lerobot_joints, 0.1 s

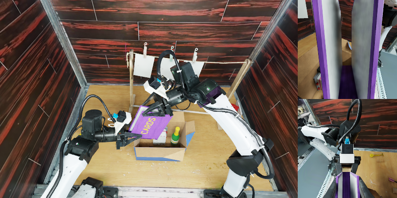R joints 43 106 128 -62 -60 -25, 220 78 426, -29 90 -32, 95 24 -19, 32. L joints -13 49 46 -23 62 12, 189 105 308, 19 -96 -21, -95 -23 20, 32. Camera -101 53 893, 63 2 -78, 3 -100 0
{"right_j1.pos": 43.5, "right_j2.pos": 106.0, "right_j3.pos": 128.0, "right_j4.pos": -62.3, "right_j5.pos": -59.7, "right_j6.pos": -25.5, "right_grip.pos": 35, "left_j1.pos": -13.3, "left_j2.pos": 48.6, "left_j3.pos": 45.7, "left_j4.pos": -22.8, "left_j5.pos": 62.1, "left_j6.pos": 11.6, "left_grip.pos": 35}

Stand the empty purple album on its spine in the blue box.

{"right_j1.pos": 43.5, "right_j2.pos": 105.9, "right_j3.pos": 127.8, "right_j4.pos": -62.2, "right_j5.pos": -59.7, "right_j6.pos": -25.5, "right_grip.pos": 26, "left_j1.pos": -13.3, "left_j2.pos": 48.6, "left_j3.pos": 45.7, "left_j4.pos": -22.8, "left_j5.pos": 62.1, "left_j6.pos": 11.7, "left_grip.pos": 28}
